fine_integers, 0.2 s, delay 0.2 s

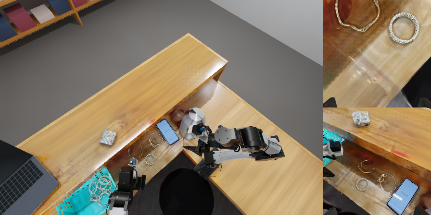R 146 -204 386, 72 47 -52, 54 -84 -1, 79. L 223 75 126, 28 -34 -90, -75 -66 2, 87. Camera 68 21 1092, 34 -30 -89, -67 -75 0
14642,-20369,38568,-24140,-7035,-13586,7852,22258,7468,12616,26273,-11710,5953,8739

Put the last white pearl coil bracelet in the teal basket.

14642,-20366,38561,-24153,-7038,-13567,7932,23059,2203,11837,27131,-10476,6500,8866
